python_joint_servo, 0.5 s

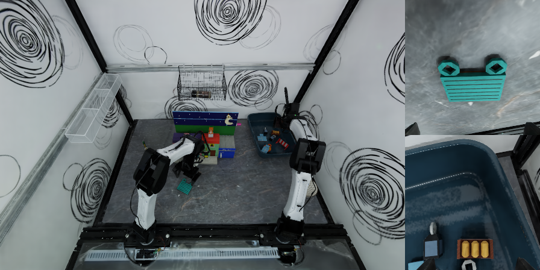R joints -15 137 120 -33 0 0, 600 -451 114, 62 -16 -77, -24 -97 1, 68. L joints -32 117 87 -80 1 -3, 250 143 67, -30 17 -94, -50 -87 0, 88. Camera -128 55 890, 64 0 -77, -1 -100 0
right.servo_j([-0.255, 2.385, 2.089, -0.579, 0.001, -0.008])
right.gripper.move(0.068)
left.servo_j([-0.560, 2.037, 1.512, -1.398, 0.009, -0.047])
left.gripper.move(0.088)

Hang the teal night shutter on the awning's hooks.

left.servo_j([-0.560, 2.054, 1.391, -1.252, 0.018, -0.076])
left.gripper.move(0.089)
